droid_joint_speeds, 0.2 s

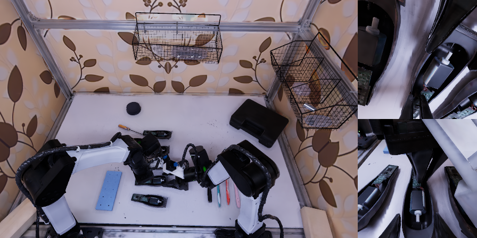R joints 32 106 29 34 -51 -35, 216 -12 31, -3 91 -41, 100 2 -1, 41. L joints -45 102 63 -47 4 19, 221 67 33, 0 -12 -99, -90 -43 5, 5. Camera -146 -72 862, 64 1 -77, 1 -100 0

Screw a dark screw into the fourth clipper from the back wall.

[0.00, 0.00, 0.00, -0.01, 0.00, 0.00, 0.61, 0.00, 0.00, 0.01, -0.01, 0.01, -0.03, 1.00]
